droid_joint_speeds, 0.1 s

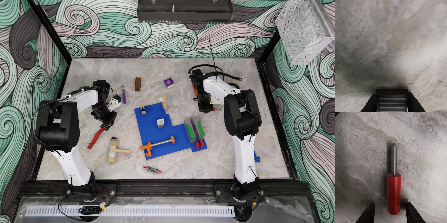R joints 20 130 97 -60 14 107, 405 -203 15, 5 -24 -97, -100 -5 -3, 42. L joints -3 111 68 -49 -1 25, 325 285 14, -3 2 -100, -48 -88 0, 40. Camera -90 0 890, 48 -1 -88, 0 -100 1

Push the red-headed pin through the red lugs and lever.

[0.00, -0.01, -0.01, 0.00, 0.00, 0.00, 0.56, 0.00, 0.00, 0.00, 0.00, 0.00, 0.00, 1.00]
